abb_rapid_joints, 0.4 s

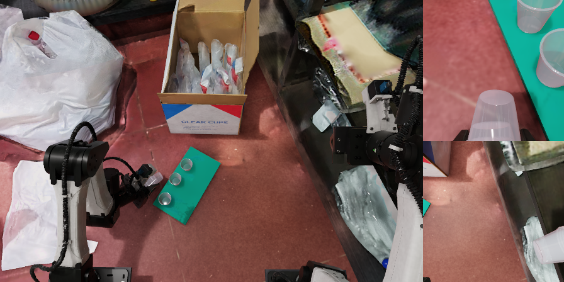R joints -13 76 99 -83 -6 -12, 272 -324 466, 50 -1 -87, 1 -100 1, 94. L joints -4 147 26 75 33 28, 310 167 17, 54 -58 -60, -72 -69 1, 37. Camera 17 -36 1055, 39 1 -92, 1 -100 0
T_ROB_R: MoveAbsJ [-13.0,75.8,98.5,-83.5,-5.9,-12.3], vmax, fine, tool0;
T_ROB_R: g_MoveTo 94.0;
T_ROB_L: MoveAbsJ [-4.1,147.2,26.3,75.1,32.8,28.5], vmax, fine, tool0;
T_ROB_L: g_MoveTo 37.0;

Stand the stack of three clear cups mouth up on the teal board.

T_ROB_L: MoveAbsJ [-5.2,140.0,26.4,62.7,29.9,30.8], vmax, fine, tool0;
T_ROB_L: g_MoveTo 35.4;
